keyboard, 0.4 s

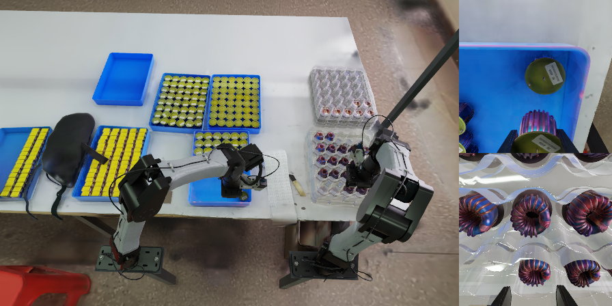R 433 863 378, -1 100 -1, 100 1 -7, 39. L 11 878 363, 3 100 4, 0 4 -100, 34. Camera 913, 0 86 51, 100 0 0

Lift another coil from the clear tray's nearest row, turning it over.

R> f14 s2 x1 L> a2 f24 w3 k1 j2 x11
